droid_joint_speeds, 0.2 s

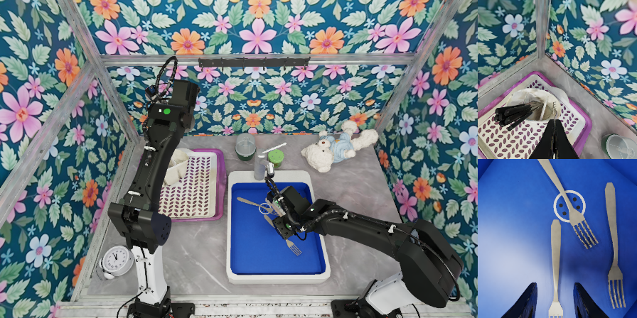R joints 43 88 54 -31 3 7, 260 -74 69, 33 24 -91, 58 -81 0, 37. L joints -13 115 135 -69 -37 -46, 489 292 339, 65 46 -61, 66 -73 15, 2. Camera -109 70 892, 63 0 -78, -1 -100 -1

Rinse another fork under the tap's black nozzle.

[0.00, 0.04, -0.13, 0.18, 0.00, 0.00, 0.59, 0.19, 0.03, -0.33, 0.21, 0.35, 0.05, 0.99]
